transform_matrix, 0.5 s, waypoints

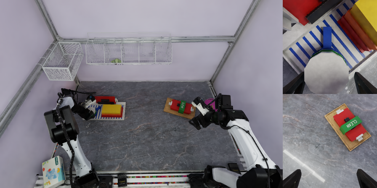R 287 -265 186, 47 33 -82, 57 -82 0, 94. L 418 404 42, 30 -30 -91, -66 -75 3, 84. Camera -118 63 894, 64 -2 -77, -2 -100 1
right matrix: 0.672 0.570 0.472 0.287 0.467 -0.822 0.327 -0.265 0.574 0.001 -0.819 0.186; gripper: 0.094
left matrix: 0.689 -0.661 0.297 0.418 -0.588 -0.750 -0.304 0.404 0.424 0.035 -0.905 0.042; gripper: 0.084

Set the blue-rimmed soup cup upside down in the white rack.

right matrix: 0.675 0.566 0.473 0.287 0.469 -0.825 0.317 -0.265 0.569 0.008 -0.822 0.186; gripper: 0.095
left matrix: 0.766 -0.436 0.471 0.342 -0.378 -0.900 -0.218 0.372 0.519 -0.011 -0.855 0.150; gripper: 0.095
